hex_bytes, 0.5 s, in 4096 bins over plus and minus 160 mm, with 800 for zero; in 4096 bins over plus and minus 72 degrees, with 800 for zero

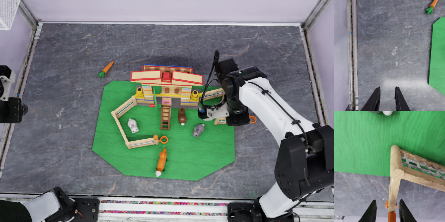R 212 787 292, 19 98 -2, -2 3 100, 32. L -436 666 280, 2 91 41, 100 -1 -2, 21. Camera 863, -2 93 38, 100 2 0

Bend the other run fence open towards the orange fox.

81A7E18938097FA7F3A28800800800800800800C19
